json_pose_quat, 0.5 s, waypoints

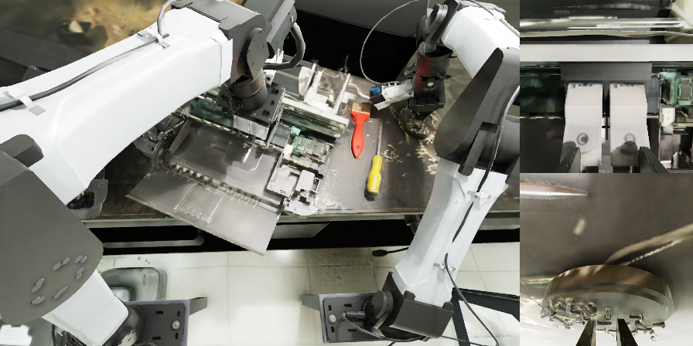R 437 -420 37, -11 -37 -92, 97 -25 -2, 17. L 371 -12 137, 30 -14 -94, -42 -91 0, 43. Camera 59 0 553, 40 -3 -92, -3 -100 2
{"right": {"position": [0.437, -0.420, 0.037], "rotation": [0.112, 0.773, 0.604, -0.160], "gripper": 0.017}, "left": {"position": [0.371, -0.012, 0.137], "rotation": [0.038, 0.963, -0.211, 0.163], "gripper": 0.043}}

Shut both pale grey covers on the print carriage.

{"right": {"position": [0.443, -0.421, 0.106], "rotation": [0.169, 0.780, 0.591, -0.116], "gripper": 0.056}, "left": {"position": [0.358, -0.004, 0.096], "rotation": [0.037, 0.964, -0.208, 0.162], "gripper": 0.042}}
